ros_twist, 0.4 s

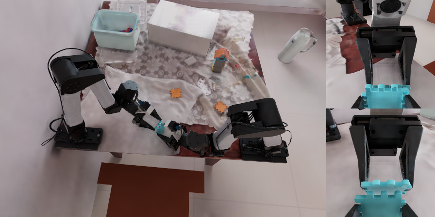R 40 36 30, 44 85 -28, 89 -46 0, 50. L 63 67 43, -46 -85 -26, -88 47 -1, 50. Camera -247 24 819, 45 2 -89, 7 -100 1

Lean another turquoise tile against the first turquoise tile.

right_twist: {linear: {x: 0.000, y: 0.001, z: -0.002}, angular: {x: 0.00, y: 0.00, z: 0.00}}
right_gripper: {position: 0.043}
left_twist: {linear: {x: 0.000, y: -0.001, z: -0.002}, angular: {x: 0.01, y: 0.00, z: -0.02}}
left_gripper: {position: 0.044}
